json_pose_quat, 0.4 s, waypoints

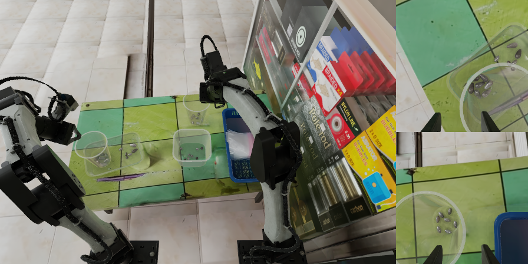R 509 -48 159, 52 8 -85, 2 -100 -7, 39. L 339 414 162, 38 -20 -90, -34 -94 7, 38. Camera -80 17 825, 54 -2 -84, -1 -100 2
{"right": {"position": [0.509, -0.048, 0.159], "rotation": [0.039, -0.962, -0.001, -0.270], "gripper": 0.039}, "left": {"position": [0.339, 0.414, 0.162], "rotation": [0.070, 0.962, -0.161, 0.210], "gripper": 0.038}}

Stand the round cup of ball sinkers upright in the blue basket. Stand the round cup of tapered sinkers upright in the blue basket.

{"right": {"position": [0.517, -0.044, 0.155], "rotation": [0.036, -0.958, 0.009, -0.284], "gripper": 0.038}, "left": {"position": [0.339, 0.411, 0.160], "rotation": [0.081, 0.961, -0.163, 0.207], "gripper": 0.039}}
